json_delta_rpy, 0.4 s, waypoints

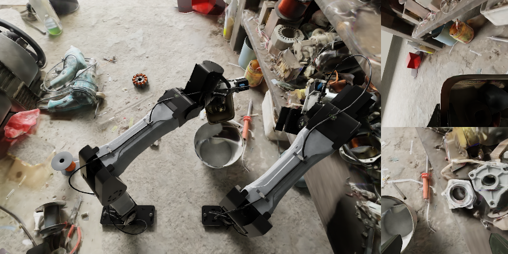R 228 -361 330, 58 -15 -80, -27 -96 -1, 92. L 376 -134 343, 78 -43 -44, -58 -25 -78, 8. Camera -93 -34 858, 49 -1 -87, 1 -100 2

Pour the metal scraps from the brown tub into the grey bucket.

{"right": {"position": {"x": -0.1, "y": 0.0, "z": 0.0}, "rotation": {"roll": 0.0, "pitch": 0.1, "yaw": -0.1}}, "left": {"position": {"x": -27.3, "y": -31.7, "z": -29.0}, "rotation": {"roll": 12.6, "pitch": -15.9, "yaw": -15.4}, "grip": 0.00}}
